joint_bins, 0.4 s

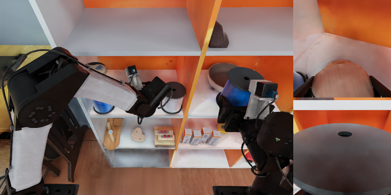R joints 49 11 13 -14 48 9, 217 -253 496, 99 0 -13, 0 -100 -1, 75. L joints -51 121 69 -5 -63 -53, 391 64 360, 85 36 -38, 39 -92 -1, 87. Camera -93 -10 862, 65 2 -76, 1 -100 -1

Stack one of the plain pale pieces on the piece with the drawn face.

128 128 128 128 128 128 92 124 115 131 114 124 122 124
